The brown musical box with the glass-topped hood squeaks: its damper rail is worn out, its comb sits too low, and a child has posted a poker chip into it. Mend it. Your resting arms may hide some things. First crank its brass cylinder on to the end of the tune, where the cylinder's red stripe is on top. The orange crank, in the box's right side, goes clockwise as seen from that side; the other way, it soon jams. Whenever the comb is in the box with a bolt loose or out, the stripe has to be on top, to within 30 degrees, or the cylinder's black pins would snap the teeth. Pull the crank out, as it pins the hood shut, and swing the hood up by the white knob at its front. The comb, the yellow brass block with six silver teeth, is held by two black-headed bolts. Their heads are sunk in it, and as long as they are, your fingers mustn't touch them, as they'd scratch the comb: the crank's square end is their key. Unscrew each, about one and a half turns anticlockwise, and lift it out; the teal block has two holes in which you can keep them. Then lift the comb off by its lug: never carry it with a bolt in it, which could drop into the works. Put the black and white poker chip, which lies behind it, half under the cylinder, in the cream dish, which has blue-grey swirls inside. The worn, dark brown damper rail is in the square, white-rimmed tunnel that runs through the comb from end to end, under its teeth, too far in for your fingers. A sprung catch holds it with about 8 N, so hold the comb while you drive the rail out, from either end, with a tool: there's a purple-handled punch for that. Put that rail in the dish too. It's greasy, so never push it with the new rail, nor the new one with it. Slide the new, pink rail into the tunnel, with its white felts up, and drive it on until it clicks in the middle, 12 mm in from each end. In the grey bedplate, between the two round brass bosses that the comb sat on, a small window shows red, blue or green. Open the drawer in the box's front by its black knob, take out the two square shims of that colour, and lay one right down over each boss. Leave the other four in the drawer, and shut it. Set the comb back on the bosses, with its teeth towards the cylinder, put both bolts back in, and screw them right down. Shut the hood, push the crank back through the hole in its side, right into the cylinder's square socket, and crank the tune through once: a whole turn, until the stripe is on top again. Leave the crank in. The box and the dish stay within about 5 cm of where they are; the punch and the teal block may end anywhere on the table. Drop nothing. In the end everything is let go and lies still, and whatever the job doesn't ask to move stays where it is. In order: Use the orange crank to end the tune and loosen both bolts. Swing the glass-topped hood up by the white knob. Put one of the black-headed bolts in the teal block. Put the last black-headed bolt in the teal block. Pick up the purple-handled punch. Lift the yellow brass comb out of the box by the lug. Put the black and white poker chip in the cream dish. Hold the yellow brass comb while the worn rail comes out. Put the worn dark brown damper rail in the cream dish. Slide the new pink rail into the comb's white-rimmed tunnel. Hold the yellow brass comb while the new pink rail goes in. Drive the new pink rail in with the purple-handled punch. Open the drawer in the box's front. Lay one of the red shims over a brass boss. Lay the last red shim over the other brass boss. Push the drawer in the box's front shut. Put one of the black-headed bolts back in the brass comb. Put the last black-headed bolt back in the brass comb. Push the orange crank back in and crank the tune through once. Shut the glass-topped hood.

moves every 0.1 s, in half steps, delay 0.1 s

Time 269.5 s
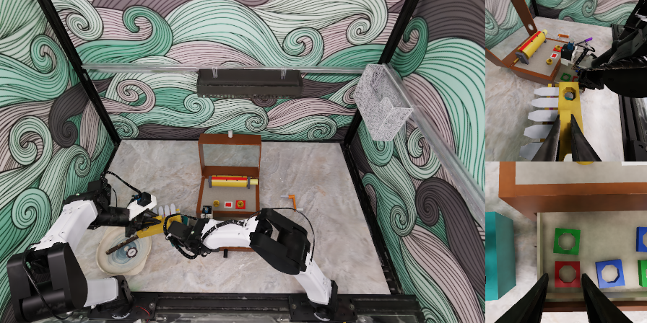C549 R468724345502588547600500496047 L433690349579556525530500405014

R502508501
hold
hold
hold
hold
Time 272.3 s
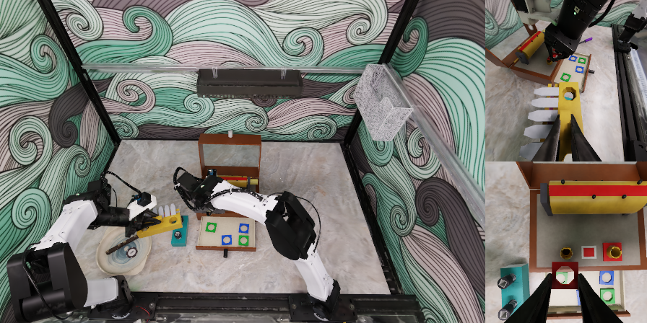C549 R473702371503588547600498497036 L433690349579556525530500405014

R496486520501496507490
R495490517501498507490
R497494518503500508490
R496498520503500510490
R496502522503500510490
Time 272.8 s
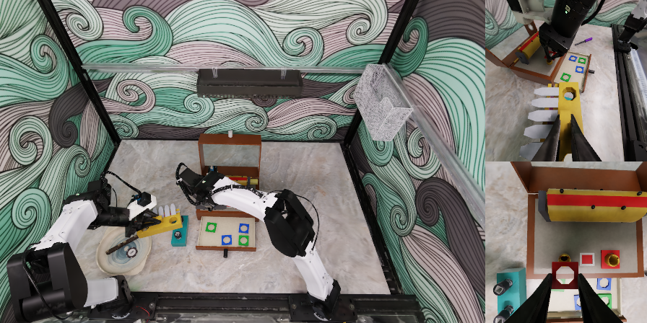C549 R474703373504588546600497498036 L433690349579556525530500405014

R496506520503500510490
R493502517503500508490
R492498514503500508490
R488492513504500510490
R489488511504500510490
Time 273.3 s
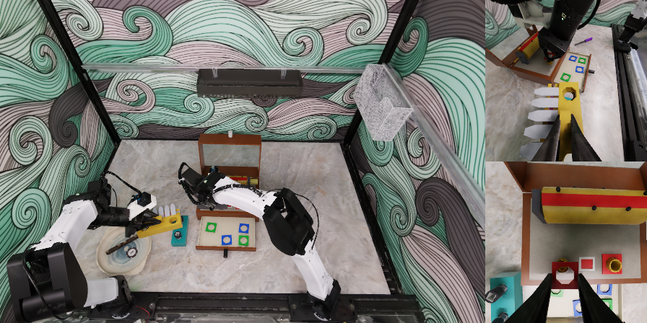C549 R475706374504589546600496498036 L433690349579556525530500405014

R491486512504500510490
R492488510504500510490
R494488509503502508490
R495486507503502508490
R494482504504500506490
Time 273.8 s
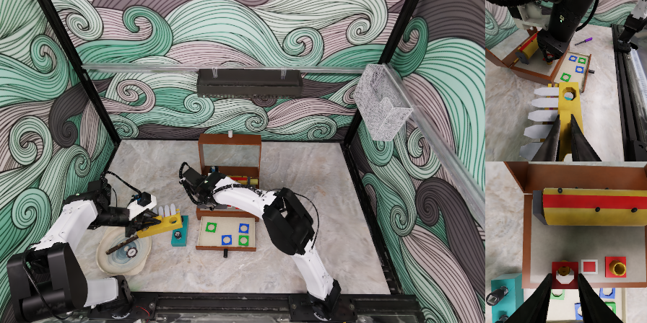C549 R474706375502589546600498498036 L433690349579556525530500405014

R495482502502500505490
R497484501
R500484500
R500484500
R500486500
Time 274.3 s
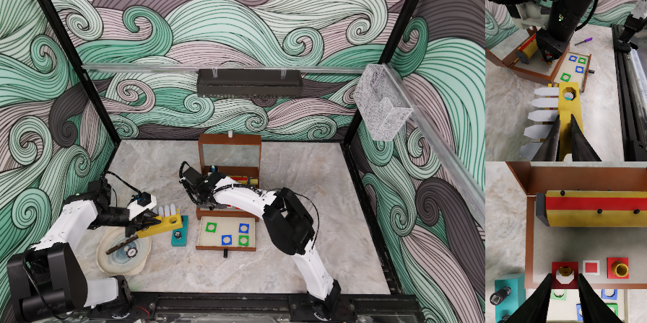C549 R474705376501588547600500498036 L433690349579556525530500405014

R500490500
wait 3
R504506501
R506510502501502498490
R506516502
R504522501
R502524501
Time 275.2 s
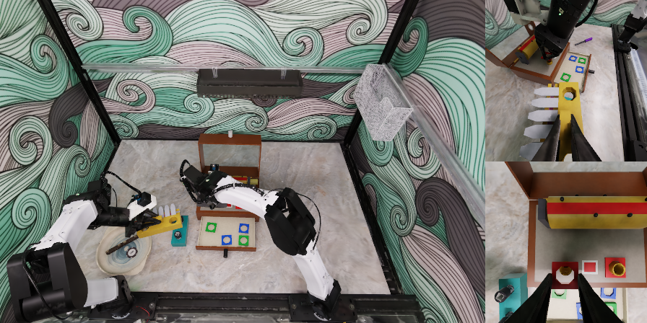C549 R474704376500588547600501498036 L433690349579556525530500405014

R502526501
R502526501
R502524501
R502522501
R504520501
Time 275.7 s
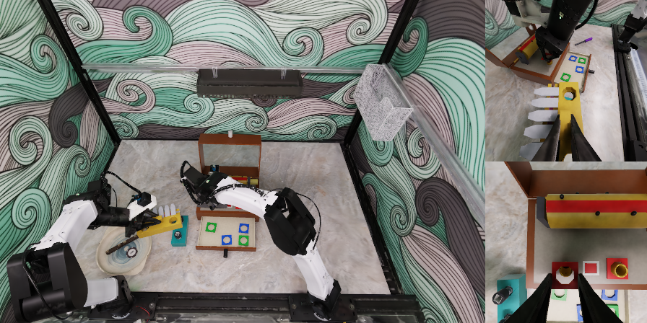C549 R474705376500588548600501498036 L433690349579556525530500405014

R504522501
R504522501
R504518501
R502514501
R502512501
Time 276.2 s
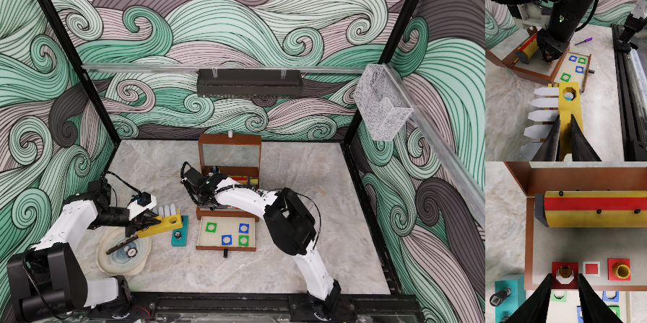C549 R474706376500588548600501498036 L433690349579556525530500405014

R502512501
R502510501
R502510501
R502510501
R503508499
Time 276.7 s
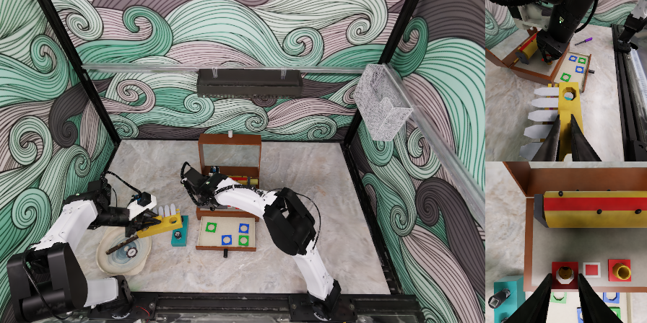C549 R474707376501588548600500498036 L433690349579556525530500405014

R501504498
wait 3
R500504500
R501506498
R501510498
R501510498498500499490
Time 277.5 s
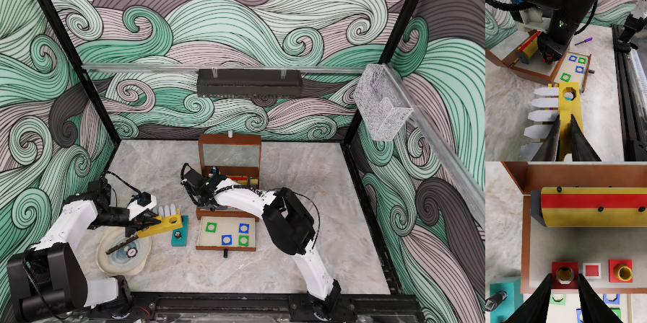C549 R474709376501588548600499498036 L433690349579556525530500405014

R498510499
R497510501498500499490
R497508501
R498508499
R498508499
R498508499
R498508499
R498508499
R498508499
R498508499
R498506499
R501506498
